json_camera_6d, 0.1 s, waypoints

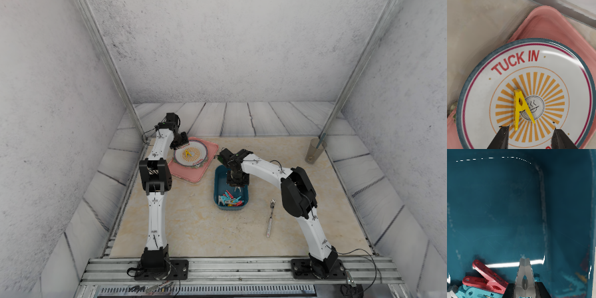R 71 175 927, 6 53 85, 99 4 -10, 18. L -227 -22 1062, 14 28 95, 93 -37 -2, 34. Camera 879, -1 -67 -74
{"right": {"position": [0.071, 0.175, 0.927], "rotation": [0.088, -0.848, 0.523, 0.994, 0.043, -0.097], "gripper": 0.018}, "left": {"position": [-0.227, -0.022, 1.062], "rotation": [-0.346, -0.886, 0.310, 0.928, -0.371, -0.024], "gripper": 0.034}}

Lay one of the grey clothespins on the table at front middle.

{"right": {"position": [0.067, 0.149, 0.894], "rotation": [0.109, -0.862, 0.496, 0.994, 0.080, -0.079], "gripper": 0.011}, "left": {"position": [-0.226, -0.021, 1.062], "rotation": [-0.348, -0.884, 0.311, 0.926, -0.375, -0.030], "gripper": 0.035}}
